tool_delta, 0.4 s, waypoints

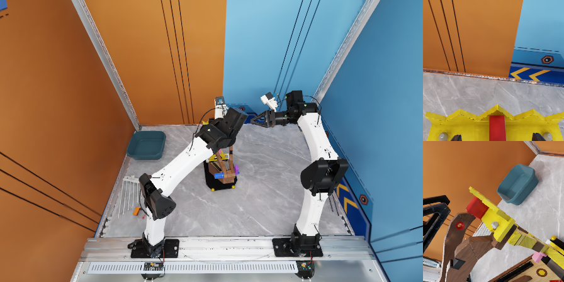R 178 537 565, -96 26 12, 28 75 60, 38. L 26 509 546, -10 40 91, 99 -4 13, 51. Camera 876, -1 76 64, 100 1 0

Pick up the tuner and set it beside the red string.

R500500500500500500501 L504349526517481542501
